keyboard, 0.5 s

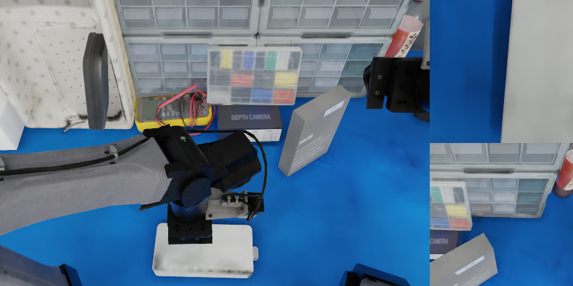R 273 387 402, -1 55 84, 100 1 1, 92. L -36 611 285, -2 97 24, 4 24 -97, 67. Camera 704, 1 81 58, 100 -1 0

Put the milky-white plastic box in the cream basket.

L> d10 f8 w6 k13 z16
